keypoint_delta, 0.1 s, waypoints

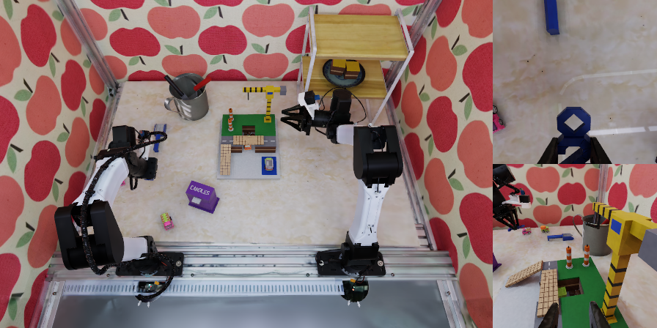R 120 809 633, -98 8 18, 18 0 98, 28. L -335 876 464, 3 93 37, 100 0 -8, 29. Camera 968, -1 87 48, 100 1 0

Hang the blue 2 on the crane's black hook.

R500501500499500496501500505 L566473532478467564501464558
